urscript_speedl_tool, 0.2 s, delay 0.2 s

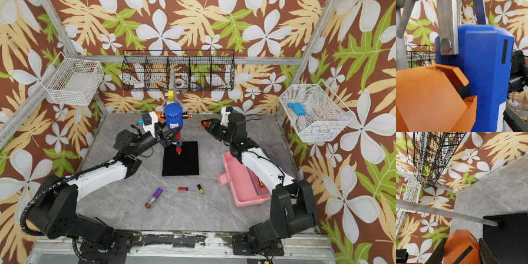R 34 607 549, -65 29 70, 51 85 13, 36. L -86 518 477, 83 -29 48, 50 1 -86, 62. Camera 871, 0 77 64, 100 0 0

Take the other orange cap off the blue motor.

speedl(in_tool([-0.061, 0.179, 0.160, -0.81, -0.40, -0.86]), a=5) # right
rq_move(189) # right
speedl(in_tool([0.000, 0.000, 0.000, 0.00, 0.00, 0.00]), a=5) # left
rq_move(120) # left
